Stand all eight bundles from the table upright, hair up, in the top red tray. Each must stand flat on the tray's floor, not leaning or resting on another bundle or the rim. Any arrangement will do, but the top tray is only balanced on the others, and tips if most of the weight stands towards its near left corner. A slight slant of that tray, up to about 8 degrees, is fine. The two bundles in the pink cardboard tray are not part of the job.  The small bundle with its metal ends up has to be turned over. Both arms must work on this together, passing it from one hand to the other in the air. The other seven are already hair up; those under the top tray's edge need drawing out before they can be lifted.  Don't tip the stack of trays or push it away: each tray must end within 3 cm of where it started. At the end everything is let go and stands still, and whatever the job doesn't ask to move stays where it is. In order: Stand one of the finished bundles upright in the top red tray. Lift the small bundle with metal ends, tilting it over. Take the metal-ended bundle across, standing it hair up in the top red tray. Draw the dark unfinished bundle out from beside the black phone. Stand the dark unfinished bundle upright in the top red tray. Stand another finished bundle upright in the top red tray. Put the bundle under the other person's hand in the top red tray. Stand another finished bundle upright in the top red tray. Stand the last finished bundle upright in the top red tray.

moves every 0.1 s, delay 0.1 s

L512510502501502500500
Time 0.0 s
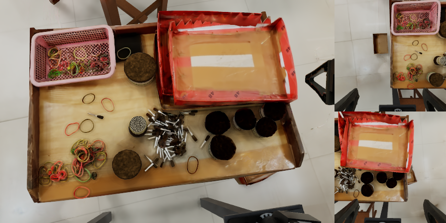C573 R575584295494588546599500513093 L420586274496591542599498514093

L523519503501505500500
L531525503502506500500
R501511497 L532522505505506500495
R501523495500498500500 L530520507507505501495
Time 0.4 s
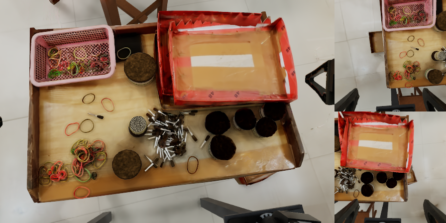C573 R575584295494588546599500513093 L428593274500592540600497507093

R502530492 L529520509507504500500
R502528492503496500492 L529520510507504500500
R502525495505496500492 L530521511507503500500
R500525496505495501500 L530520511507503500500
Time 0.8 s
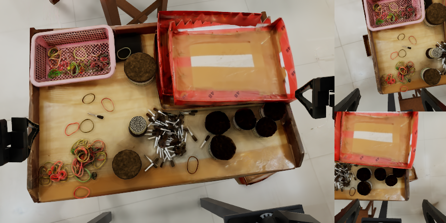C573 R576595292494590543599500514088 L439602275504591542600497497089

R500526497505495501500 L530520511507503500495
R500527497505495501500 L529520512508503500495
R499526497505495501500 L529520511508503500500
R499526497505495501492 L530519511508503499500
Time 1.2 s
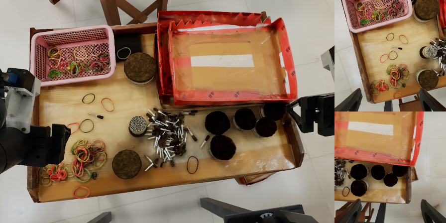C573 R577606289493590543599500517086 L450612276507590543599498489084

R499526498505494501492 L530518512508504499500
R500527497505495502500 L530518513508504499500
R499527497505495502500 L531521513507504499494
R499527497505494501500 L532524513506504499494
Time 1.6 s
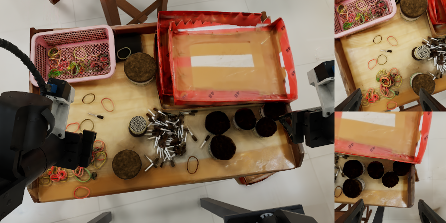C573 R578617286491590544598500520079 L460620277511588547598498481083

R498526497505494501500 L532525513506504499500
R499527497504494501492 L532524513506504499500
R499527497504494501492 L533523513506504499500
R499525498504495501495 L531521513506503498500
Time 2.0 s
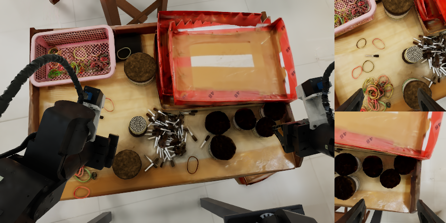C573 R578627283490589544597500523073 L471629278514587547596499473079

R498516500505495502500 L522514511506501498500
R498512501505496502500 L518510510506501498495
R498510501505496502500 L516508510505501499495
R497511499503496501500 L516510508504501499500
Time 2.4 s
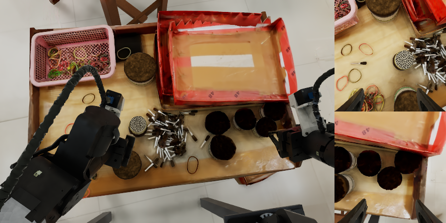C573 R579634282489589545597500525071 L478635280517585549595499469076

R497510499503496501500 L513512506503501500500
R497507500503497502500 L510510504
R497506499503497502500 L508507504502500500500
R497506499502498502500 L507506504
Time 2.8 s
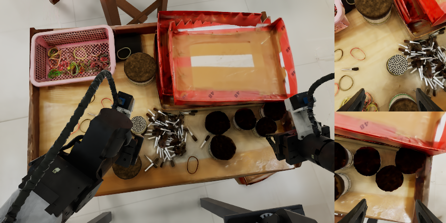C573 R579638281488588546596499527071 L483638281519584550594499466074

R496506499502497502500 L506507504502500500500
R496506498502498502500 L507508503
R497505498501498502500 L506508502502501500500
R497503499501498502500 L504506502
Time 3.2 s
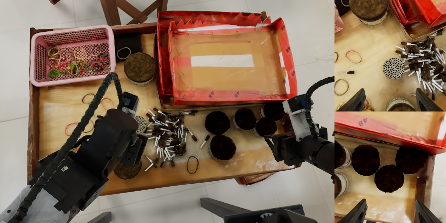C573 R579640281488588546596499528071 L485640282520584551594499465074

R497501500501498502500 L501503502
R496501499501498502500 L500502502
R496501498501498503500 L500502501
R496501498500499503500 L500503500
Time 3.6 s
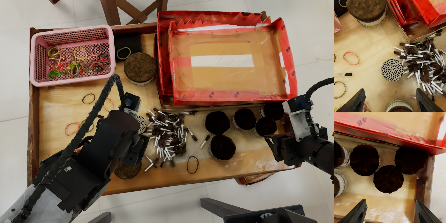C573 R580640281488588547596498528071 L486640282521583552594499465074

R496501498500499503500 L499503500
R495501498 L499503500
R496501498
R498500499
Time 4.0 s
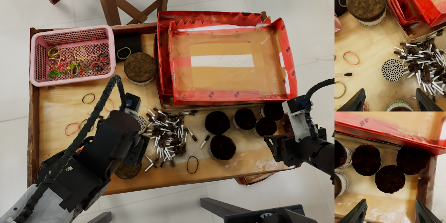C573 R579641281486587547596500529071 L486641283520583552594499465074

hold
hold
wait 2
R499511504 L504511505
R499520508 L508520509
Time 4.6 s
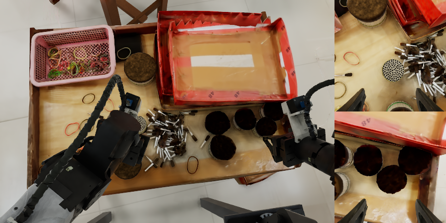C573 R579641281485587547596501529071 L486641283520583552594499465074

R499523509 L508522509
R500520512 L508519510
R501514515503501498500 L508511512
R502512515503501498500 L509509513
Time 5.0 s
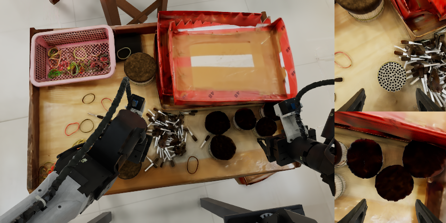C573 R578648282483588544595503530071 L487649285519584550594500465074

R502511512502502498500 L507506511
R503510510502502498500 L506504510
R503509509502502498500 L505502510
R503509508501502498500 L505503510
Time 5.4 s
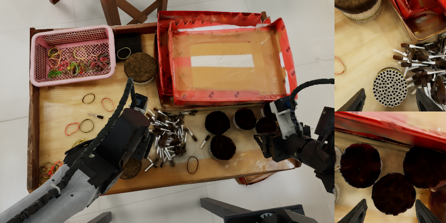C573 R577651284483587546595502531071 L489653287519584551594500465074

R502509508501502498500 L504503510
R502509508500502498500 L504503510
R502510507500502498500 L505501510
R503507505500503498500 L505499509
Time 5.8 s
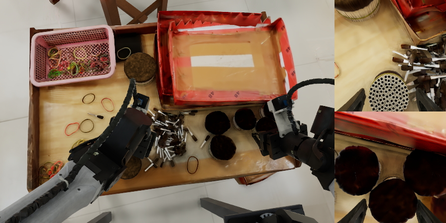C573 R577653286483587546595502531071 L489656288519584551594500465074

R503505504501503498500 L504496508
R503503503500502498500 L504494508
R503503502 L503494507
R503503502 L503494507
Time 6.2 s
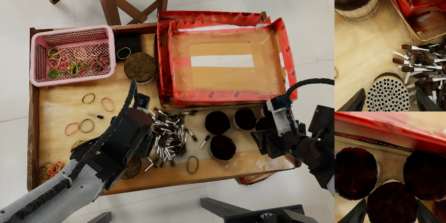C573 R577654287483587547595502531071 L490656288519584551594500465074

R503503502 L503494507
R503502501 L503495506
R502501501 L501497504
hold
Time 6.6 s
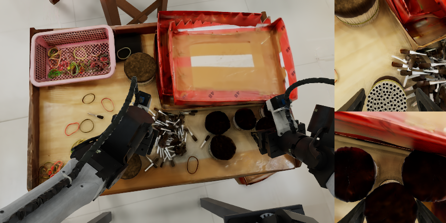C573 R577654287485587546595501530071 L491655289520583552594500465074

hold
hold
hold
hold
R500500500500500500460 L500500500499500500460
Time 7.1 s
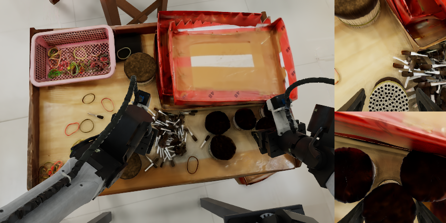C573 R577655287486587547596500529071 L490655290520583552594500465074

R500500500500500500460 L500500500499500500460
R500500500500500500460 L500500500499500500460
R500500500500500500462 L500501499499500501461
R500500500500500500462 L500500499499500501461
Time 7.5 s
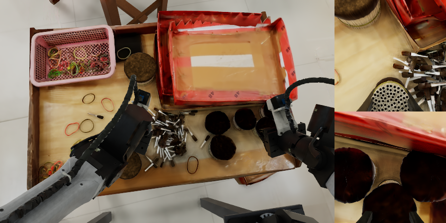C573 R577655287486587547596500529039 L490655290520583552594500465039

R500500500500500500462 L500500499500500501461
R500486500 L500490499
R500472500 L500480499
R500455500 L501470499
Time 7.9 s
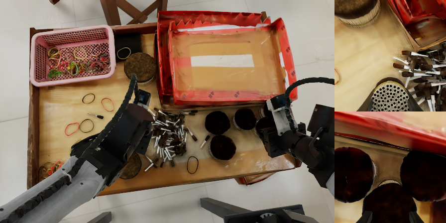C573 R577654287486588546596500529039 L490655290519584551594500465039

R500443502 L501460500
R499449497 L501461500
R497462492497500501490 L500470498
R497475489495500502490 L499480496
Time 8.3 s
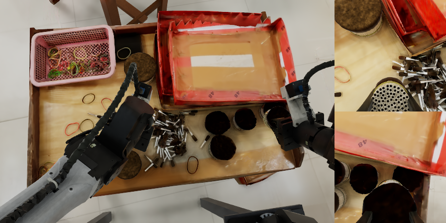C573 R578637290487585550596498529039 L491646291520583552594500465039

R497480490496500501490 L498486495
R498482493 L499486496
R499479496 L501481499
R499475498 L502478500502500498490
